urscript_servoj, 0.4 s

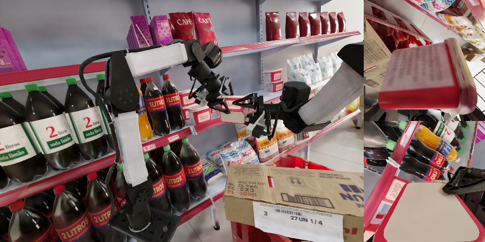R joints 27 119 70 62 -65 -108, 374 60 648, -5 99 10, -48 -11 87, 77. L joints -27 97 103 -63 11 -109, 359 82 683, 40 -42 -81, 88 -7 47, 82. Camera -210 -28 813, 83 48 -28, 45 -88 -19
servoj([0.4717, 2.0762, 1.2145, 1.0785, -1.1341, -1.8807]) # right
rq_move(42) # right
servoj([-0.4721, 1.6850, 1.7986, -1.1013, 0.1972, -1.9111]) # left
rq_move(27) # left

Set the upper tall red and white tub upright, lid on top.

servoj([0.4710, 2.0711, 1.2185, 1.0652, -1.1221, -1.8842]) # right
rq_move(0) # right
servoj([-0.4691, 1.6889, 1.7957, -1.1060, 0.2107, -1.9042]) # left
rq_move(114) # left
